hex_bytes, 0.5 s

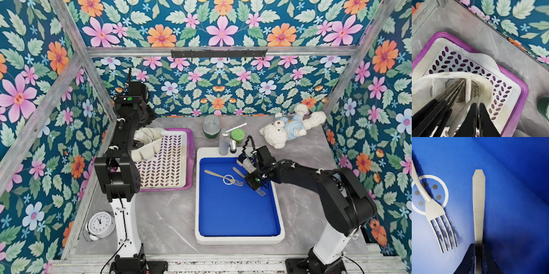R 184 870 454, -28 91 31, 75 1 66, 10. L -271 699 646, -13 86 49, 83 -17 53, 5. Camera 892, -1 78 63, 100 1 0

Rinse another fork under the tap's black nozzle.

8197EE7FD80181A7F0FFF8028007F87F08197FCD0D
